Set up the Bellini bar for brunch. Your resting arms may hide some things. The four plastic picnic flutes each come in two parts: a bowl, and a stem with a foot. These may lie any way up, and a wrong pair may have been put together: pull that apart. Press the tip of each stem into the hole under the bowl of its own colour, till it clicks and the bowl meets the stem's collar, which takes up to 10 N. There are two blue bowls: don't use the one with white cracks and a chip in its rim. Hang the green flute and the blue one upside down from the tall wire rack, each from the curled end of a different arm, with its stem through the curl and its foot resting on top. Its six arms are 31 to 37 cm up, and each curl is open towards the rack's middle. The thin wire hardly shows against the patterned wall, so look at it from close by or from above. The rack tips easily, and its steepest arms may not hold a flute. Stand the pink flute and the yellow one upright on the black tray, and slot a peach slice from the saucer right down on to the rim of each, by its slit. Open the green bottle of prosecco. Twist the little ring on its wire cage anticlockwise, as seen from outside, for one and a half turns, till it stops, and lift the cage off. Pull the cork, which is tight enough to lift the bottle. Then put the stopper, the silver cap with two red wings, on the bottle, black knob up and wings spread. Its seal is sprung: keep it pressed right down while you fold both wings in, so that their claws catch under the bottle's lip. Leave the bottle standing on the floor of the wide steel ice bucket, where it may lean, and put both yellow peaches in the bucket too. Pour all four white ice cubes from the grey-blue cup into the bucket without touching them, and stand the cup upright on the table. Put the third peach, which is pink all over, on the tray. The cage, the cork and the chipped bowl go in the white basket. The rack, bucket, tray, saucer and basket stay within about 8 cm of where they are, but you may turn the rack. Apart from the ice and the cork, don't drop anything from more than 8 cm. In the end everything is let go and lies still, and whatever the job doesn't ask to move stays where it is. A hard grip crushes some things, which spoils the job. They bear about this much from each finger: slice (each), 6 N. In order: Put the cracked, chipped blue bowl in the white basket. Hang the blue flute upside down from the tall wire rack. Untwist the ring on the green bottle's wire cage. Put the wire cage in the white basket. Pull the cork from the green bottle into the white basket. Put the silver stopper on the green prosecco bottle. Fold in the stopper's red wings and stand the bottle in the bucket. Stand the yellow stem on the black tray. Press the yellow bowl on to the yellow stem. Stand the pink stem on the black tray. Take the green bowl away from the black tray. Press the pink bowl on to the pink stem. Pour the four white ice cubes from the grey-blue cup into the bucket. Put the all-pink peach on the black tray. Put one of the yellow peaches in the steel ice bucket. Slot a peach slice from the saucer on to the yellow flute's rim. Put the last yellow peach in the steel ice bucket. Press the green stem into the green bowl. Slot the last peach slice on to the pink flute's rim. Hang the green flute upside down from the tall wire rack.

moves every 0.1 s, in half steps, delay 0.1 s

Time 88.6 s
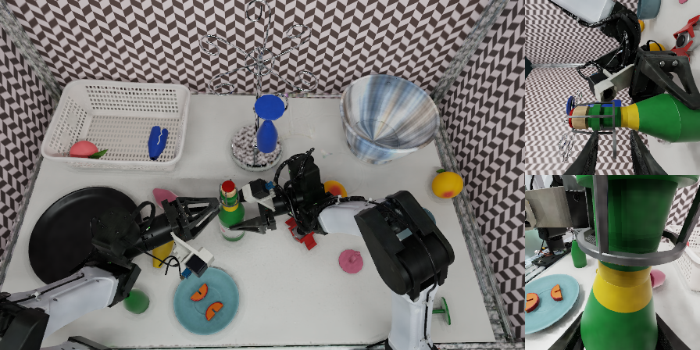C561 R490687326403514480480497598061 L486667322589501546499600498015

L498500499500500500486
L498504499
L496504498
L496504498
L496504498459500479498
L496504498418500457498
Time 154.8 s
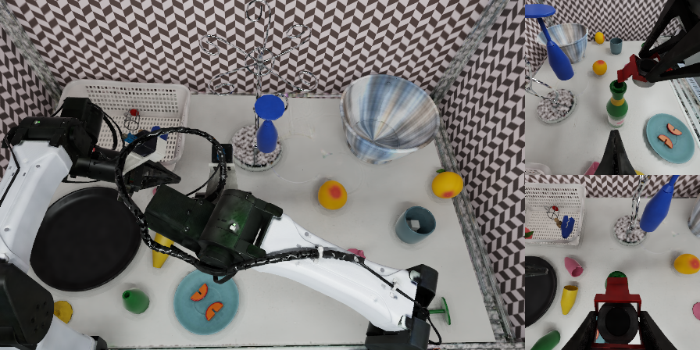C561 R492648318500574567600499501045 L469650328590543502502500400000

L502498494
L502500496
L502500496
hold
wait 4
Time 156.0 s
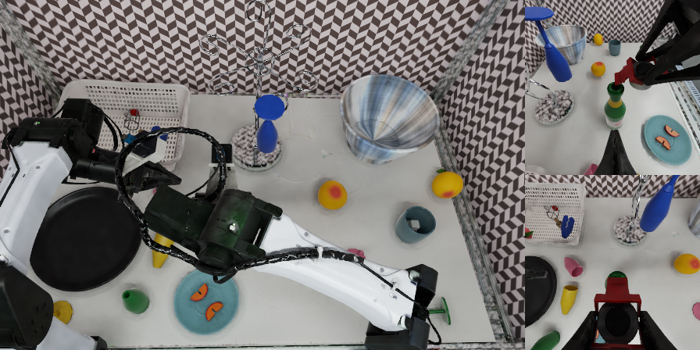C561 R492649318500574567600499501045 L469650327590543501502499400000

R499502517
R500502532
R499502543
R496496546499498502490
R494490541498496506490
R490488530498496506490
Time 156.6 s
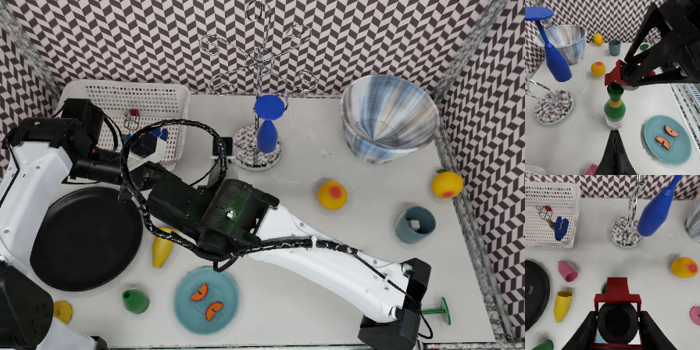C561 R493650324503574567600496500045 L469650327590543501502499400000

R488492523498494506490
R489496521498494506490
R490498518496494505490
R491502516498496506490
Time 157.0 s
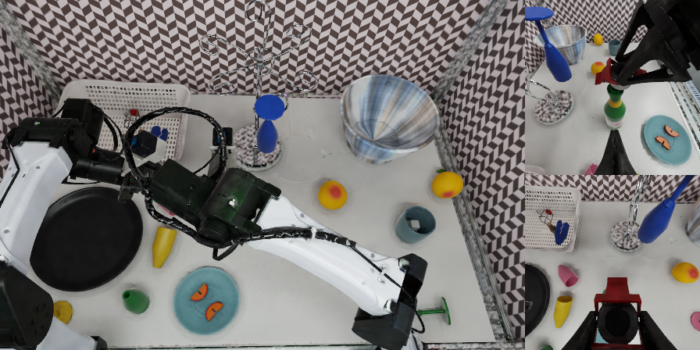C561 R493650327503574567600496500045 L469650327590543501502499400000

R488508512497496507490
R488508508497496507490
R491508505498496506490
R492500503498496506490
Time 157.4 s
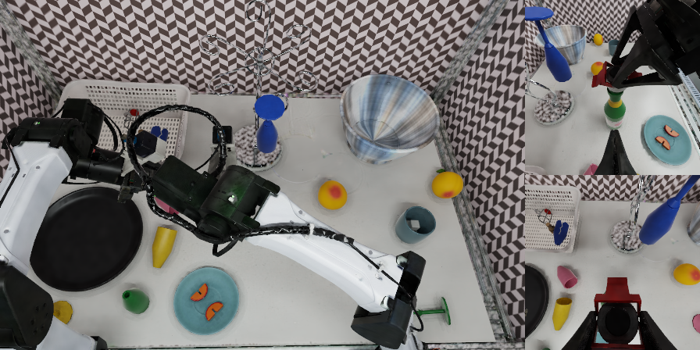C561 R492651328503574567600496501045 L469650327590543501502499400000

R494496504498496506490
R495494502500496506490
R495494502499498508490
R495494502499498508490
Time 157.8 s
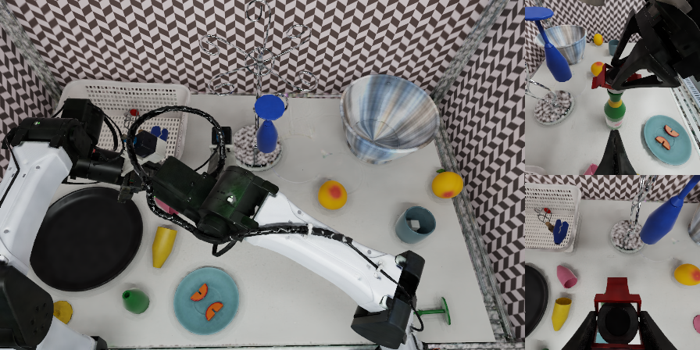C561 R492652328503574567600495501045 L469650327590543501502499400000

R495490502499498508490
R497490503499498508490
R497490503499498508490
R497490503499498508490
R497490503499498508490
R497490501499498508490
R497490501498498506490
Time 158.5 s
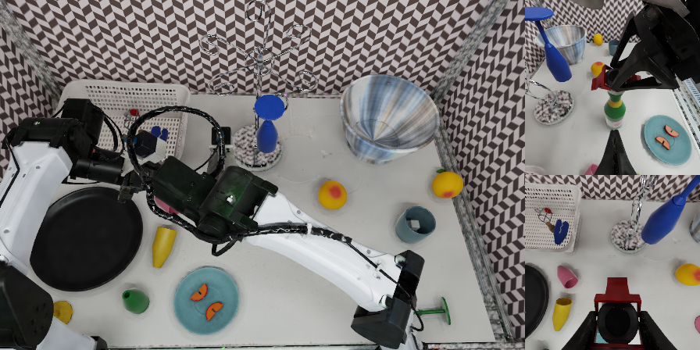C561 R492652328502575567600497501045 L469650327590543501502499400000

R498490499
R499490497
R501488498
R501488498
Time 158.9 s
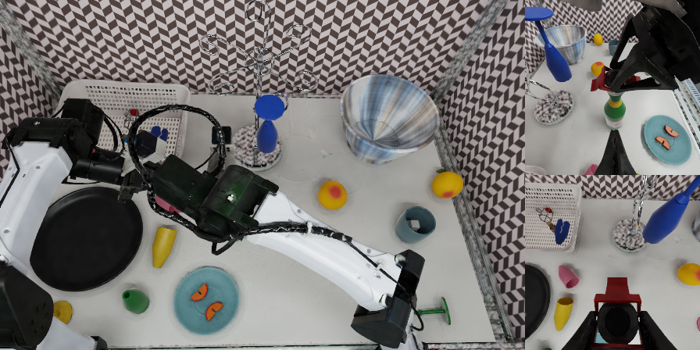C561 R492653328501575566600497501045 L469650327590543501502499400000

R501494498
R501500498
R501502498
R503504499
R502502496
R502504496
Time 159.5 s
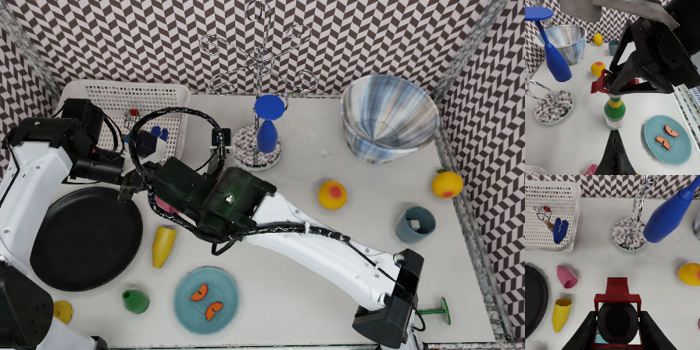C561 R492654329501575566600497501045 L469650327590543501502499400000

R502504496
R502502496
R502502496
R502502496
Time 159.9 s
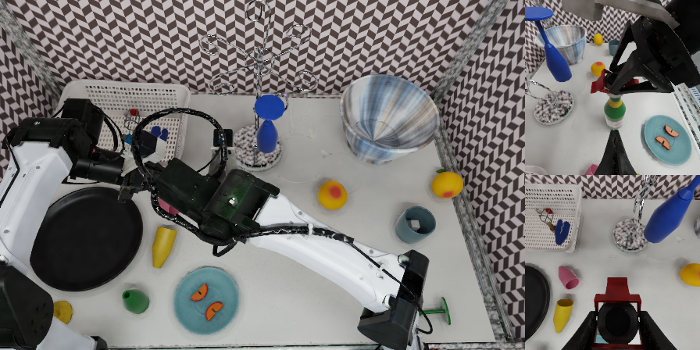C561 R492654329501574567600498501045 L469650327590543501502499400000

R502502496496498500527
R502502496496498500527
R502502496496498500525
R502502496
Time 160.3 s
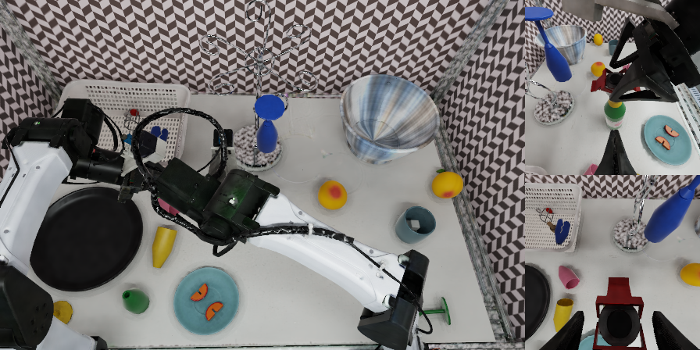C561 R492655329500575567600499501071 L469650327590543501502499400000

R502502496
hold
hold
hold
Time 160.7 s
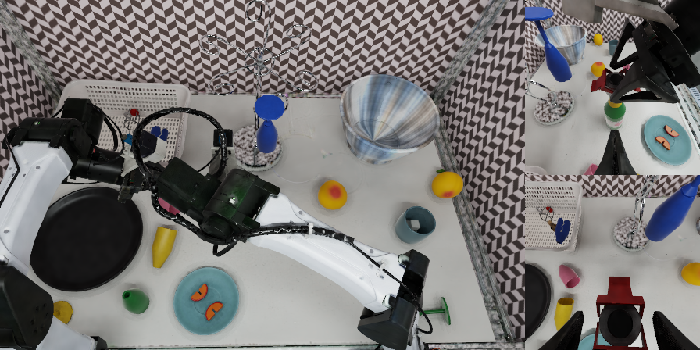C561 R491655328500575566600499501072 L469650327590543501502499400000

hold
hold
hold
hold
hold
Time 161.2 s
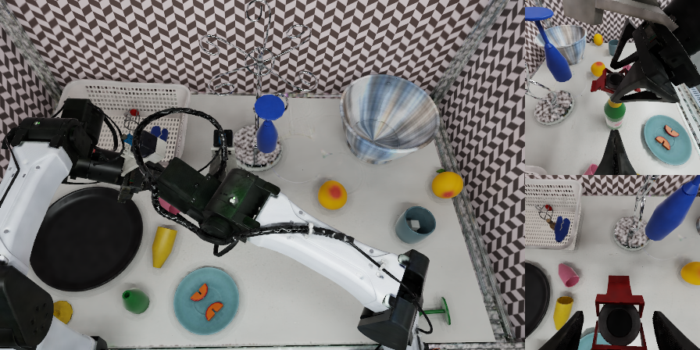C561 R492655328500576565600498502072 L469650327590543501502499400000

hold
R500474489502500501523
R500452478502500501523
R499432471504498502512
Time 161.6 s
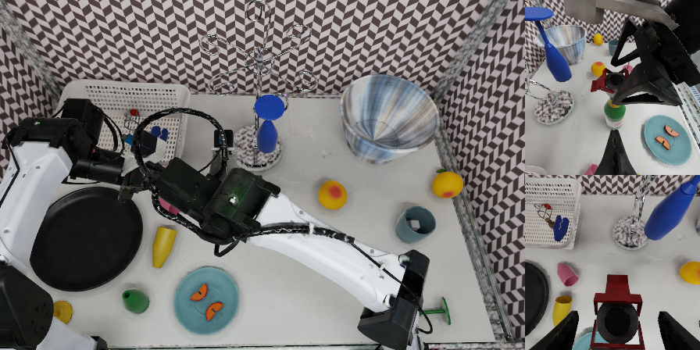C561 R493652328500576565600499502094 L469650327590543501502499400000

R500434470502496501500
R501464472506484500500
R502484479510472502500
R505486489516462509500
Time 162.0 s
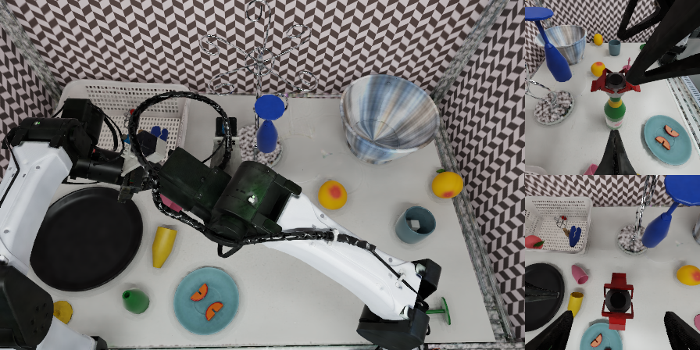C561 R494645324496575566600499508094 L469650327590543501502499400000

R494450498524456525500
R487434510528452536500
R488436519530450538500
R486454524528450536500
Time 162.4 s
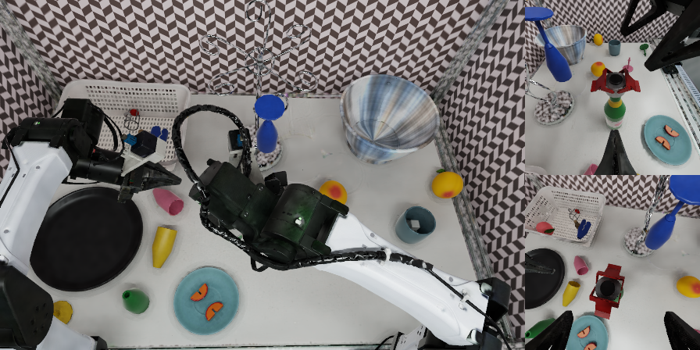C561 R499641322475569568596506528094 L469650327590543501502499400000

R484462524527446533500
R481466520529444534500
R482468516531442535500
R480470511531442535500
